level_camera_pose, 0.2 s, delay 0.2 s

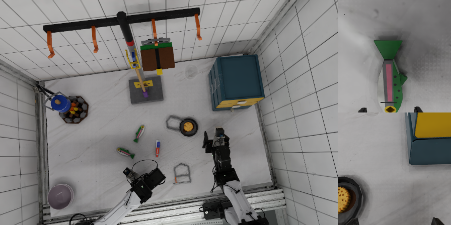R 213 1073 107, -8 55 83, 100 3 7, 70. L -105 1122 -133, -2 100 -2, 61 3 79, 41. Camera 1164, 0 98 19, 100 0 0
R553768277492555583600503507070 L474781217498600498561503579041

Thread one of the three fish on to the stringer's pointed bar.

R539772248484592537599512513028 L459774239471594515549501587043
